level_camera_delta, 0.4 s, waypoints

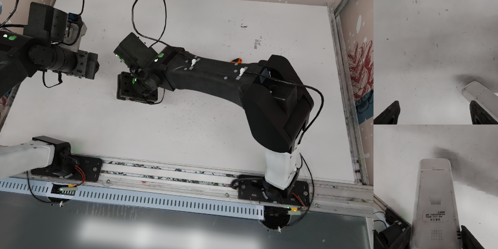R -171 618 341, -56 82 11, 83 55 13, 56. L -300 574 423, 3 86 51, 98 8 -20, 81. Camera 719, 0 93 38, 100 0 0

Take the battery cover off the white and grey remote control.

R474511514546497486489 L493513522474467492496
